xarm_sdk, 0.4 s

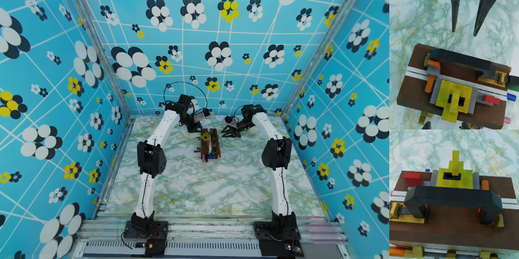R 469 -90 146, -7 84 -53, 100 9 1, 28. L 462 44 200, 13 -63 -76, -97 -24 3, 25. Camera -118 69 883, 64 1 -77, 1 -100 -1
right.set_servo_cartesian([468.7, -90.2, 146.1, 179.2, -57.7, 95.8])
right.set_gripper_position(261)
left.set_servo_cartesian([461.6, 44.1, 200.4, 177.8, -40.1, -74.8])
left.set_gripper_position(229)

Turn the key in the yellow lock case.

right.set_servo_cartesian([468.7, -90.2, 146.0, 179.4, -57.7, 95.6])
right.set_gripper_position(267)
left.set_servo_cartesian([458.7, 37.3, 174.3, 179.5, -45.8, -83.9])
left.set_gripper_position(222)
